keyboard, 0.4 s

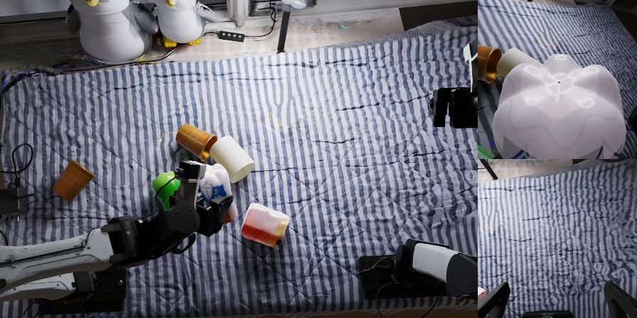R 401 774 362, -2 88 47, 100 0 3, 95. L -47 957 235, 58 56 59, 81 -43 -39, 60. Camera 1097, 0 95 32, 100 0 0

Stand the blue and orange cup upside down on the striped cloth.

L> a8 f11 s46 i11 e3 j1 x5
